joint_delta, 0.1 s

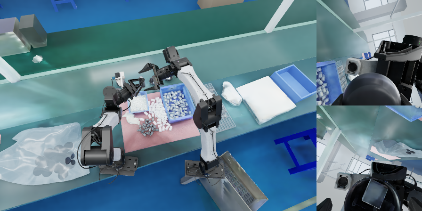R joints 27 122 119 -56 -59 97, 368 124 246, -16 88 -44, -83 -36 -42, 92. L joints 6 76 29 51 52 -79, 360 134 240, 70 -72 3, -20 -15 97, 59. Camera -151 32 940, 48 1 -88, 7 -100 2

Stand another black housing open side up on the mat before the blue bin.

R506495490515506514500 L500500500500500500489
